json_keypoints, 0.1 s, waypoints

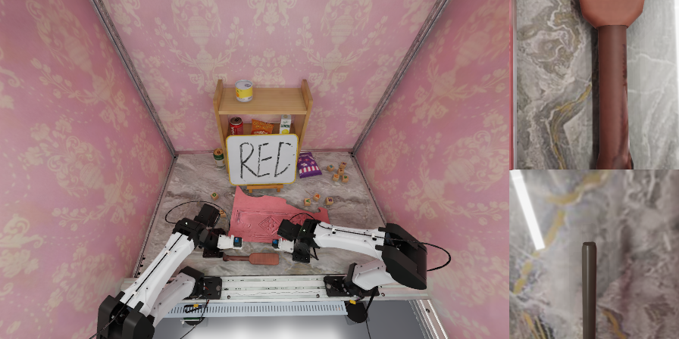R 115 -112 43, -3 -2 -100, 98 -20 -2, 4. L 124 191 110, -1 -38 -92, -100 7 -2, 48. Camera -92 69 894, 62 0 -79, -1 -100 -1
{"right": {"points": [118.4, -109.6, 162.7, 103.4, -109.8, 43.1, 126.5, -114.6, 42.5]}, "left": {"points": [125.1, 237.1, 221.2, 90.6, 193.5, 109.6, 158.0, 189.0, 111.0]}}

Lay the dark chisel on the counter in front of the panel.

{"right": {"points": [113.0, -124.1, 141.8, 102.8, -123.3, 21.8, 122.7, -124.9, 21.8]}, "left": {"points": [125.3, 237.1, 221.8, 91.2, 193.5, 110.0, 159.4, 189.7, 111.5]}}
